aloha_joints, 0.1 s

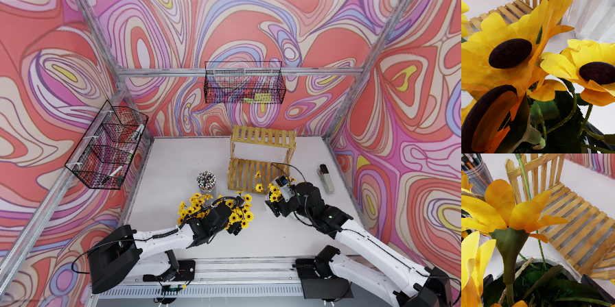R joints 35 50 35 -22 -3 -2, 239 -127 180, 62 51 -60, 63 -78 -1, 86. L joints -59 71 25 9 -8 -4, 201 27 103, 54 -61 -59, -76 -65 -2, 86. Camera -115 60 897, 63 -1 -77, -1 -100 0
[-1.021, 1.232, 0.444, 0.158, -0.133, -0.071, 0.93, 0.609, 0.879, 0.612, -0.377, -0.057, -0.032, 0.92]

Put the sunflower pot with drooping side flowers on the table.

[-1.118, 1.122, 0.340, 0.227, -0.166, -0.097, 0.86, 0.704, 0.865, 0.357, 0.020, 0.008, 0.008, 0.84]
